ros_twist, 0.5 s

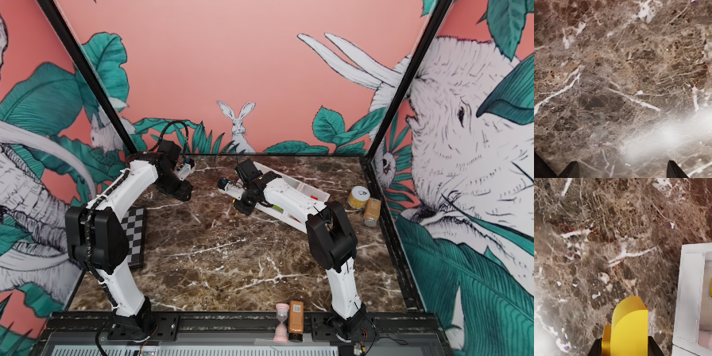R 373 34 122, 23 43 -87, 92 -39 5, 24. L 398 245 151, 22 -4 -98, -38 -92 -5, 54. Camera -118 -61 887, 63 -1 -77, 0 -100 1

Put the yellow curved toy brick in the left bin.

right_twist: {linear: {x: 0.143, y: -0.023, z: 0.024}, angular: {x: 0.02, y: -0.03, z: -0.13}}
right_gripper: {position: 0.000}
left_twist: {linear: {x: 0.000, y: 0.000, z: 0.000}, angular: {x: 0.00, y: 0.00, z: 0.00}}
left_gripper: {position: 0.054}
